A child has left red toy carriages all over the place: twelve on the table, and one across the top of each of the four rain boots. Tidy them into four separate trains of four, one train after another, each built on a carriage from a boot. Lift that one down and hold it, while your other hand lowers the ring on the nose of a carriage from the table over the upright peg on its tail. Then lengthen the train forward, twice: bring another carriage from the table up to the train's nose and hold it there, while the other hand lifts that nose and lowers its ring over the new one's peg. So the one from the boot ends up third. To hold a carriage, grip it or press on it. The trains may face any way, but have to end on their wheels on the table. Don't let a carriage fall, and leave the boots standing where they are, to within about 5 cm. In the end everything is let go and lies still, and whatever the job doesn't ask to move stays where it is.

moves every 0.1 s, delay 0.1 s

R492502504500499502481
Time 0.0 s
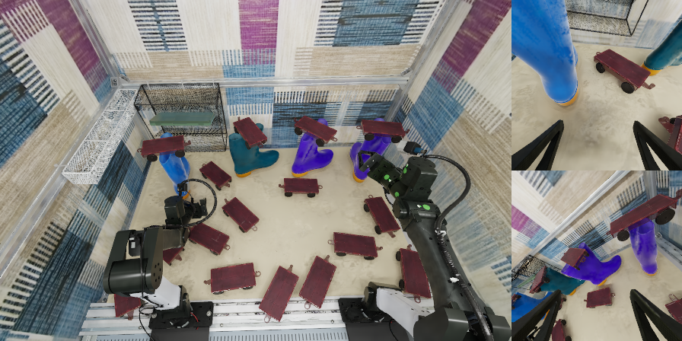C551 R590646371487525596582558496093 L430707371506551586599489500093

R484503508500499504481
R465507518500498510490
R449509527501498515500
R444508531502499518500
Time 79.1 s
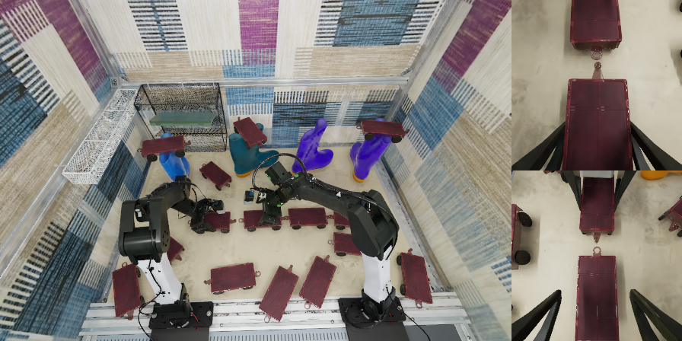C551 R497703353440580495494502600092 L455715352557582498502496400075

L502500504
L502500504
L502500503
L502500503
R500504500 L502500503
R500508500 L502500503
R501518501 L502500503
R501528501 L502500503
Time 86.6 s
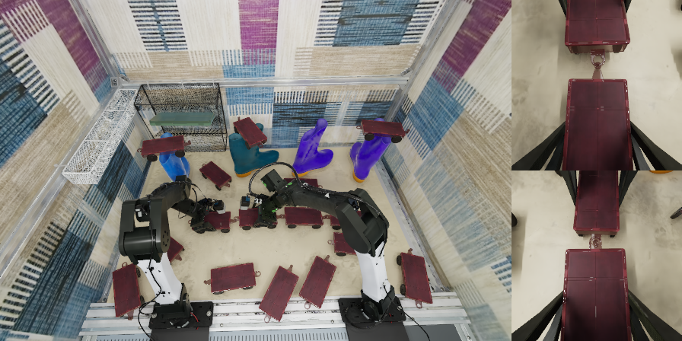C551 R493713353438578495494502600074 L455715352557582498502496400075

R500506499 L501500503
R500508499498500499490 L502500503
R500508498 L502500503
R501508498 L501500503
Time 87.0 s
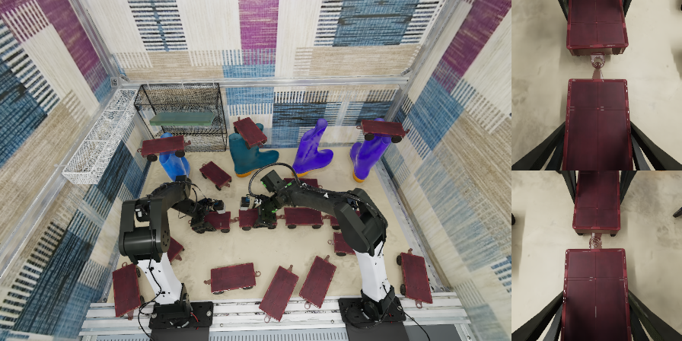C551 R492714353438578494494503600074 L455715352557582498502496400075

R501507498 L501500503
R502508498498500499490 L502500503
R502510498 L501500503
R502509497 L501500503
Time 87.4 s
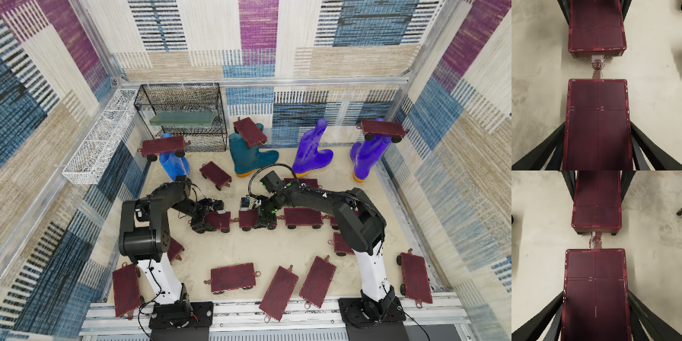C551 R492715353438578493494503600074 L455715352557582498502496400075

R502507498 L501500503
R502505498 L501500503
R502505498 L501500503
R502505498 L501500503
R502505498 L501500503
R502505498 L501500503
R502505498 L501500503
R502505497 L501500503
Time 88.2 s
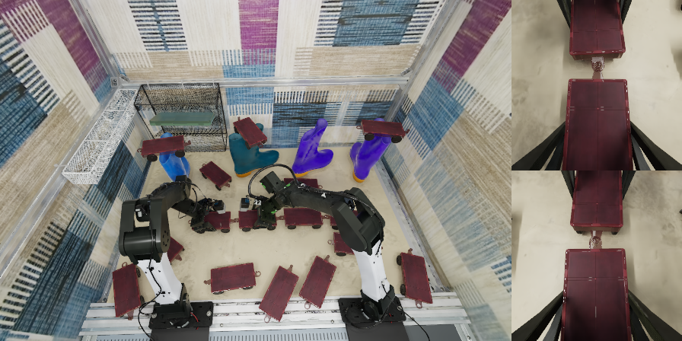C551 R492716353438578493494504600074 L455715352557582498502496400075

R503505497 L501500503
R503505497 L501500503
R500500500500500500490 L501500503
R500500500 L501500503
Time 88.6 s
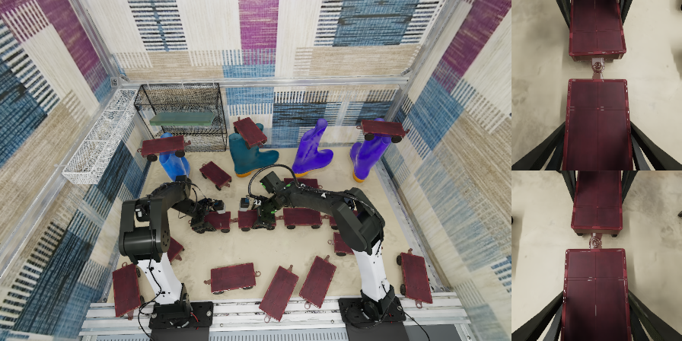C551 R492716353437577493493503600074 L455715352557582498502496400075

L501500503
L501500503
R500500500500500500519 L501500503
R500500500500500500519 L501500503
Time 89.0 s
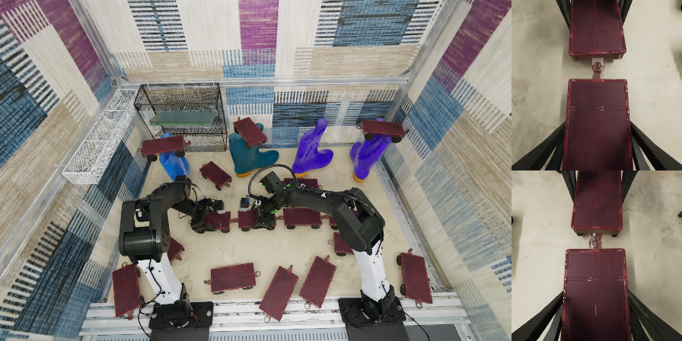C551 R492716353437577493493503600077 L455715352557582498502496400075

R500500500500500500514 L501500503
L501500503
L501500503
L501500503
R500496501 L501500503501501499519
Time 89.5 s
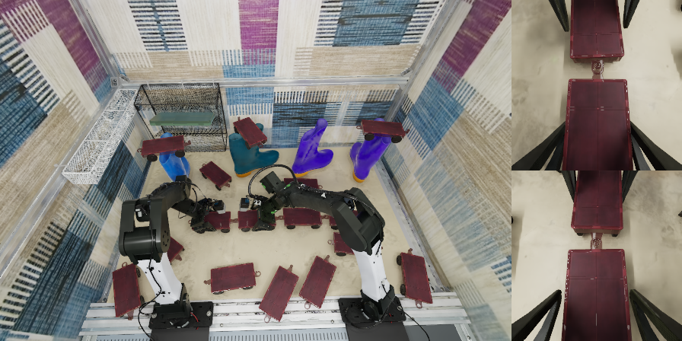C551 R492716353437577493493503600092 L455715352557582498502496400075

R499492501501500501500 L501500503501501499519
R499480501502500502500 L502499502501501499514
R499468502503500502500 L502494502
R499442503506502504500 L502491501
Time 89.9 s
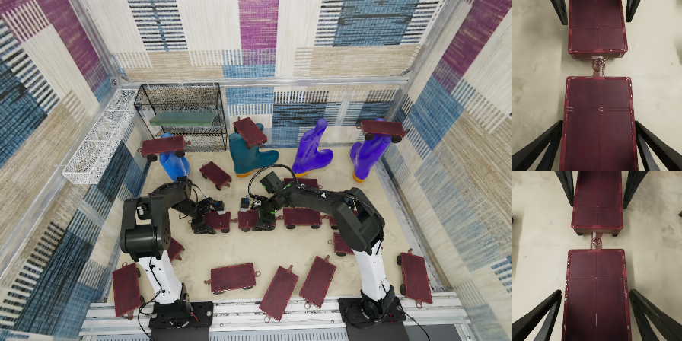C551 R492716353437578493493504600092 L455717352557582497502495400092

R498415505509503507500 L502490501
R496403512517512510500 L502483501
R495404518522520511500 L502476501
R495429525525531508482 L502463501
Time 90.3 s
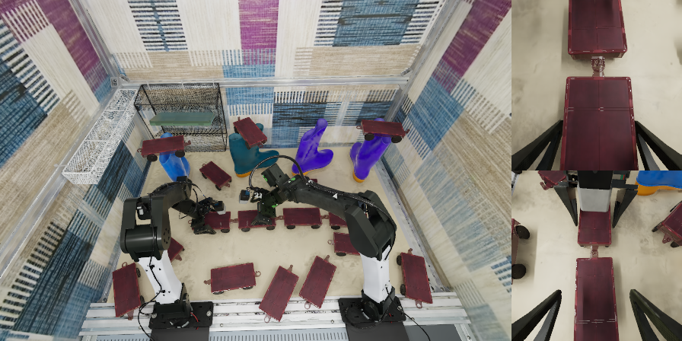C551 R491699354433575501498497600092 L455717352557582497501496400092

R495454534526540505482 L502453500
R496458543529546503490 L502455498
R498446549534550504500 L502463494
R501425553540552503500 L503477491
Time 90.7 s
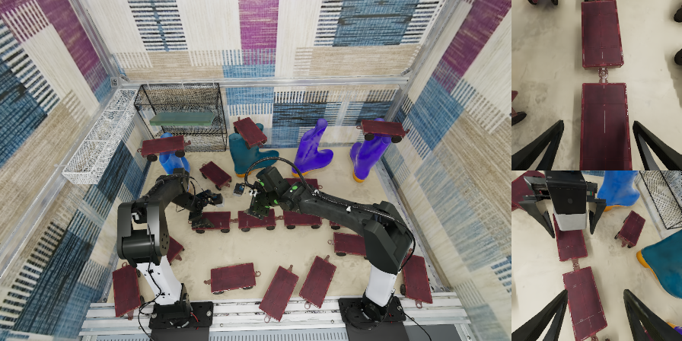C551 R488688358439570537527474593075 L455706355556583500501499400093

R505411554543553502500 L503486492
R507406554543552500500 L503489494
R513415549540551496500 L502489497
R519431539533546493500 L502490498
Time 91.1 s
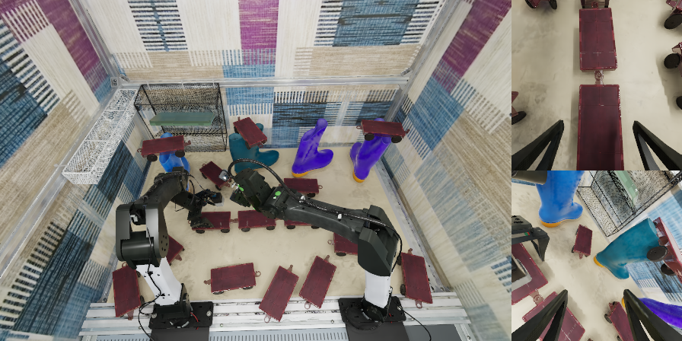C551 R483668370464548580557444560075 L455704353557582497501496400093

R523443529527541491500 L502490499
R525457517520532491500 L502490500
R524466510514524492500 L502492500
R521474503509516495500 L502496500
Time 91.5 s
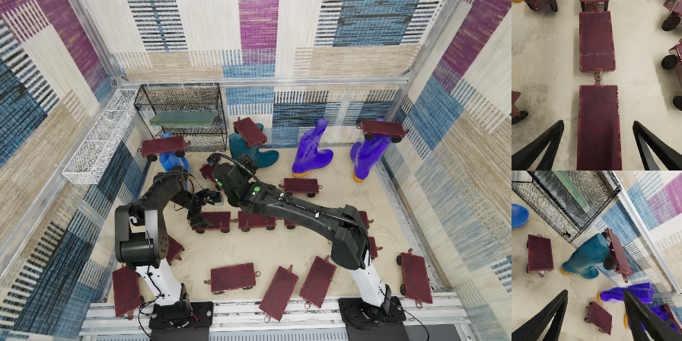C551 R483655379495528596567429524075 L455702353557582498501497400093

R516479501506511497500 L502499499
R512482500505508498500
R510483500504506499500
R508484500504505500500
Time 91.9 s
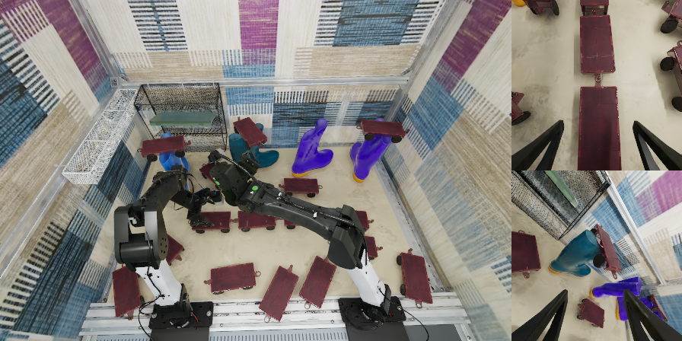C551 R486653380503525597565426517075 L455701353557582498501497400093

R507485500504505500500
R506486500504504501500
R504490499503503501500
R502495499
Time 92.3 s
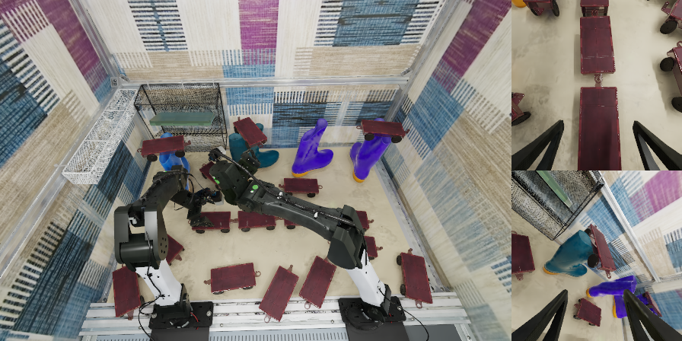C551 R487650380507522597565425512075 L455701353558582498501497400093

R500496500
R500497500
R499497501
R500498500
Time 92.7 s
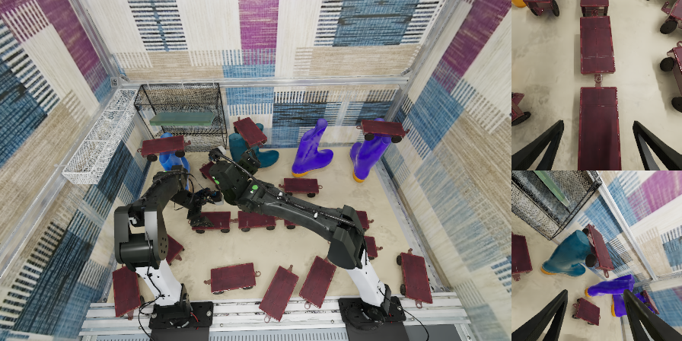C551 R488650379508521597565425511075 L455701353558582498501497400093

hold
hold
hold
hold
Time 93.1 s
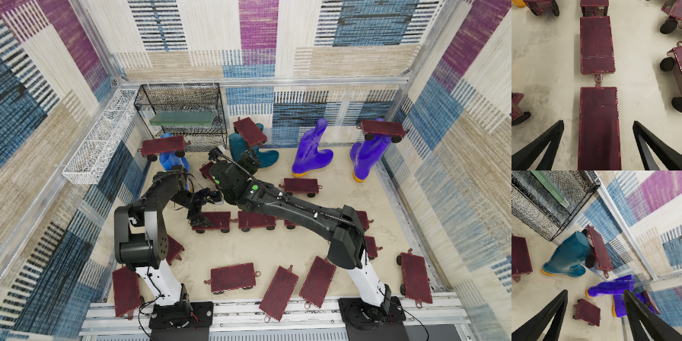C551 R487649379508520598566425510075 L455701353558582498501497400093

R500502503500499495500
R500504507501498490500
R501510516503497477500
R502518523504497466500
R503521529506496457500
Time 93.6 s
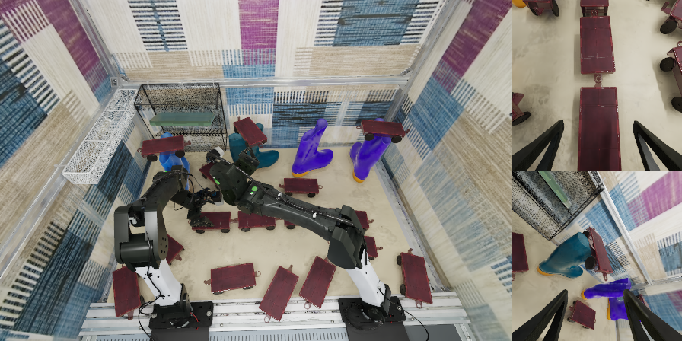C551 R486650380507518598556418511075 L455701353558582498501497400093

R504520535509497454500
R503519533509497459500
R501515528508497465500
R499506526506497477500
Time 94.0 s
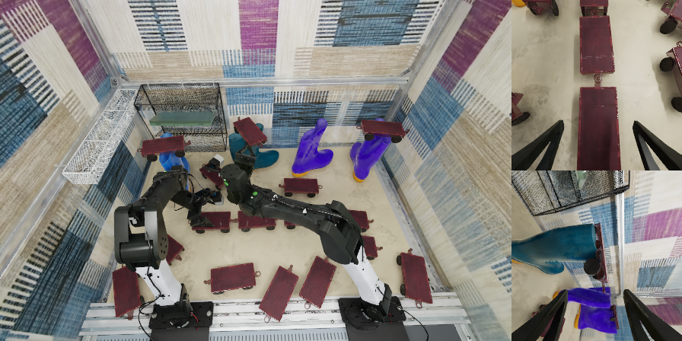C551 R488656389510508599518402506075 L455701353558582498501497400093

R499500526505497486500
R500499531503497493500
R500499535502498496500
R500500532501498498500
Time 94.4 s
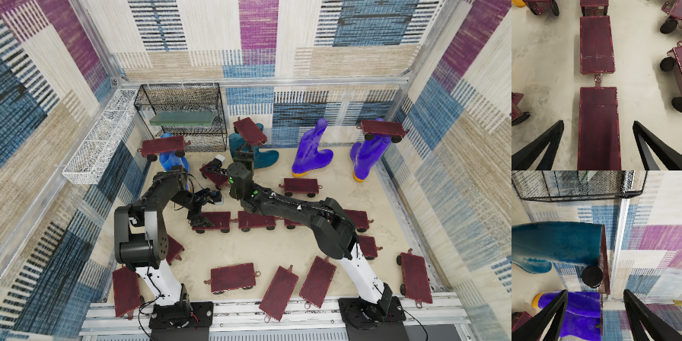C551 R489656396510503599504400502075 L455701353558582498501497400093

R499504528500497498500
R497509519498497497500
R496512513498497496500
R495513509497497496500
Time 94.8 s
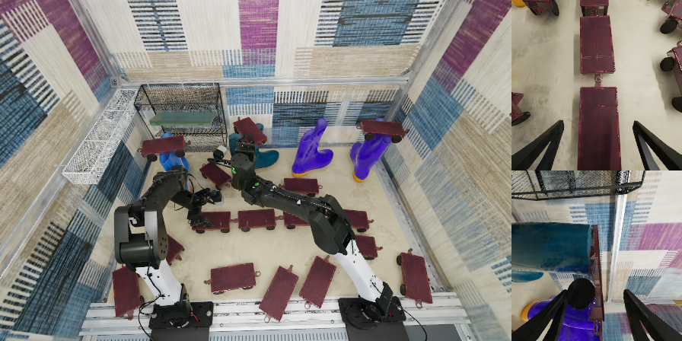C551 R490654403511500599505400500075 L455701353558582498501497400093

R496512507498497496500
R497511507498498497500
R497511507498498497500
R498511507498498497500
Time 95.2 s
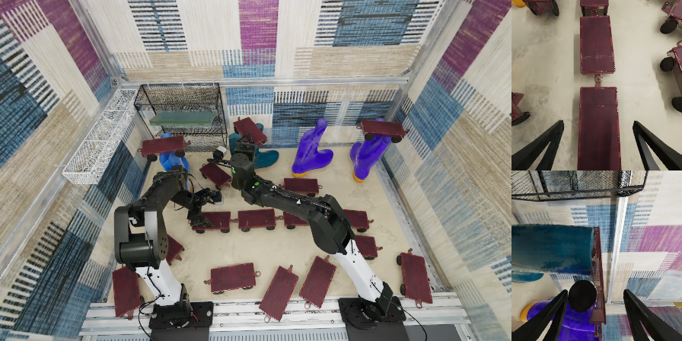C551 R489654403510501600504400500075 L455701353558582498501497400093

R498510506498499497500
R499507504499499498460
R500502502499500499460
R500499500500500500472
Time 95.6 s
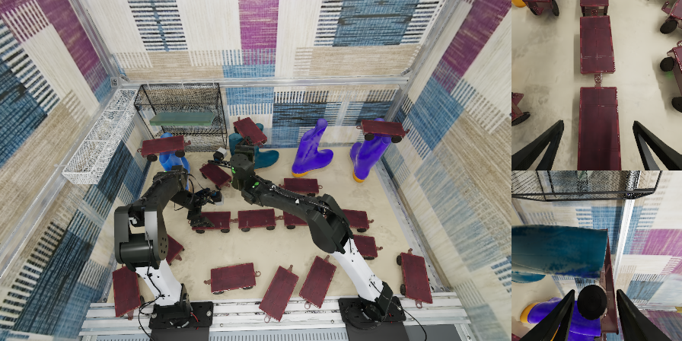C551 R489657405508502600502400502050 L455701353558582498501497400093

R500499500500500500484
R500499500500500501484
R500499500500500500484
hold
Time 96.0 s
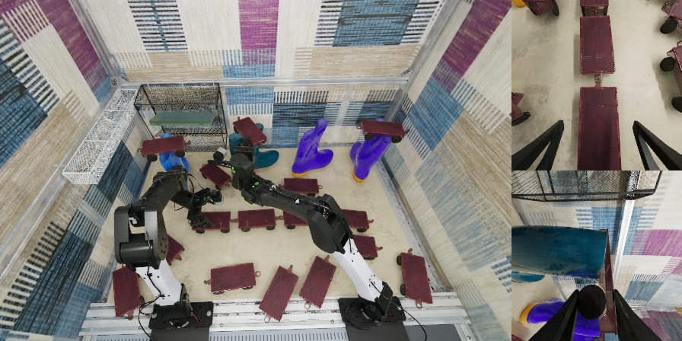C551 R489657405508502600502400502045 L455701353558582498501497400093

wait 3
R501494499 L492500496
R501488499501500501490 L483501492
R502473498 L463500489
R504458498502500503490 L444499487499499501500
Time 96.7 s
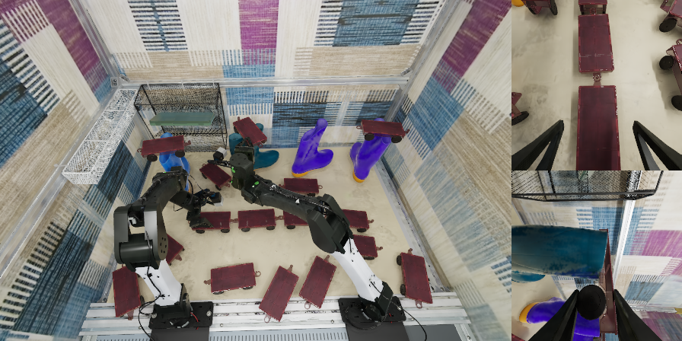C551 R489657405508503600501400503045 L454702352558582498500497400093

R507430486505499507490 L432497493
R511408475508499510490 L430498501
R510403454510497513490 L446499503498504501500
R510396437512496517490 L463501498497505500500
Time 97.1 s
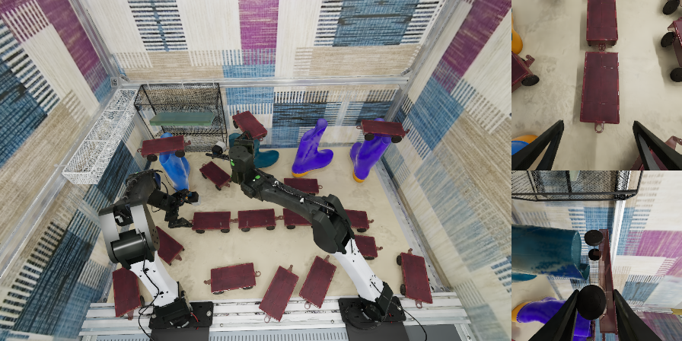C551 R489647404508503600501400502045 L433701353558582503506499400093

R504409422512494518490 L483499491496505500500
R502430418511494518490 L492498491496504500500
R495475430507495512490 L496498492497502500500
R490510443503497507490 L495499494497501501500
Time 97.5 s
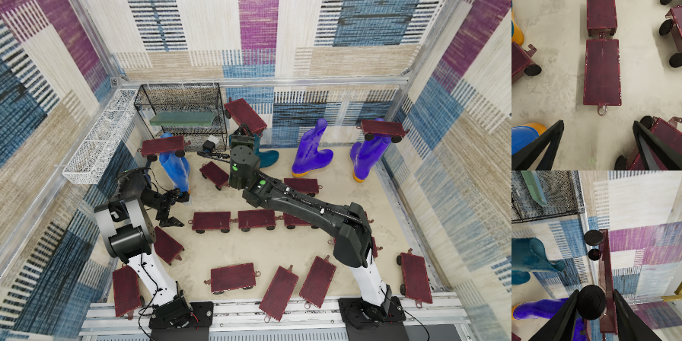C551 R487624383499494600515401494045 L427701353558581501503499400093

R488537455500498503490 L495499495497501501500
R489546460499499501490 L495500495497501501500
R494547460500499502490 L495500496
R496548460500499503490 L496501497
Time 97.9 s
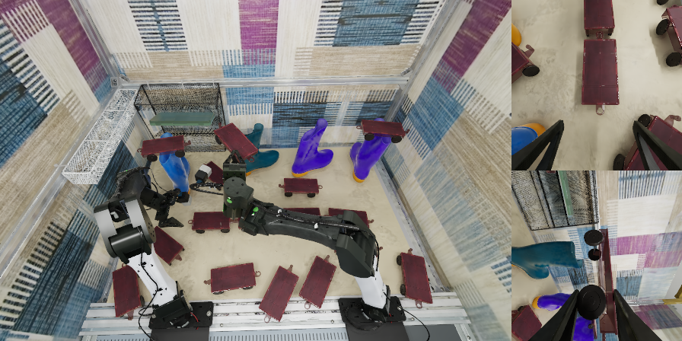C551 R480640369494497600510401498045 L427701353558582499502498400093

R500553458500499502490 L498501498
R502557457500498502490
R508560455499498500490
R512563454499498499490
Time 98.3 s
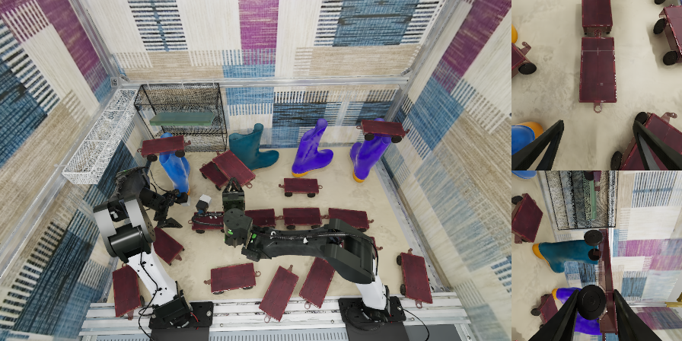C551 R478660356489500599504400500045 L426701352557582498501496400093

R518556456499499500490
R522549459500499501490
R521531470
R518516480501501504490
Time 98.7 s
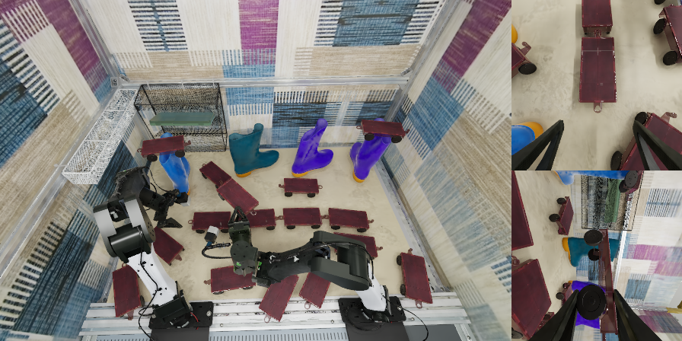C551 R482681342485504599495400503045 L426701352557582498501496400093

R512501489501502506490
R509496494501502506490
R507496495501502505490
R507497494501502504490
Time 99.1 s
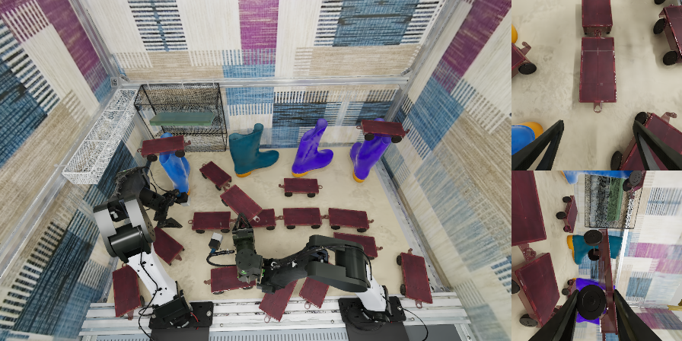C551 R484684340485503599497400502045 L426701352557582498501496400093

R506498494501501503490
R506499494
R505499495
R503499498
